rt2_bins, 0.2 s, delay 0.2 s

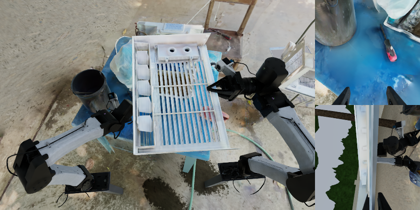R 213 -168 414, -2 100 0, 13 0 -99, 11. L 290 199 151, 66 13 -74, 23 -97 4, 52. Camera -110 24 882, 51 -1 -86, -7 -100 -3

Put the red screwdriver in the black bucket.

0 128 128 128 128 129 129 255 136 116 116 128 119 139 117
